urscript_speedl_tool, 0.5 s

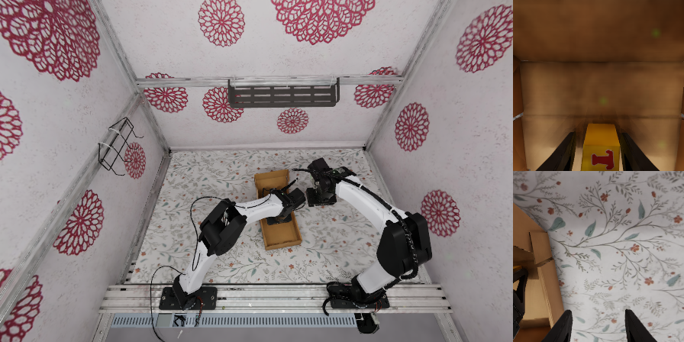R 227 759 449, -1 97 24, 100 -1 7, 49. L 68 872 435, -6 95 29, 99 1 16, 44. Camera 891, -2 78 63, 100 2 0

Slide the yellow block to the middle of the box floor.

speedl(in_tool([0.000, 0.000, 0.000, 0.00, 0.00, 0.00]), a=5) # right
rq_move(118) # right
speedl(in_tool([0.001, 0.003, 0.001, 0.00, -0.01, 0.00]), a=5) # left
rq_move(205) # left
